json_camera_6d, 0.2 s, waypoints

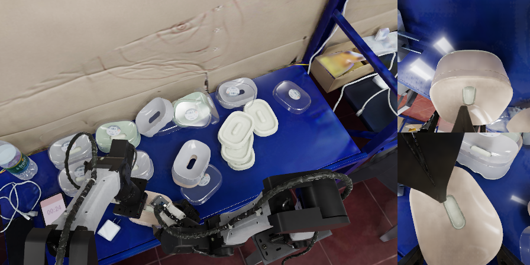R -93 235 884, -60 -13 79, 63 -69 36, 82. L -156 206 874, 21 52 83, 23 -85 47, 0. Camera 922, 0 -46 -89
{"right": {"position": [-0.093, 0.235, 0.884], "rotation": [-0.495, -0.717, -0.490, 0.631, -0.685, 0.365], "gripper": 0.082}, "left": {"position": [-0.156, 0.206, 0.874], "rotation": [-0.950, -0.089, 0.301, 0.229, -0.852, 0.470], "gripper": 0.000}}

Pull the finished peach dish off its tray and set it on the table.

{"right": {"position": [-0.093, 0.235, 0.884], "rotation": [-0.495, -0.717, -0.491, 0.631, -0.685, 0.366], "gripper": 0.075}, "left": {"position": [-0.153, 0.204, 0.883], "rotation": [-0.950, -0.095, 0.297, 0.227, -0.865, 0.448], "gripper": 0.000}}
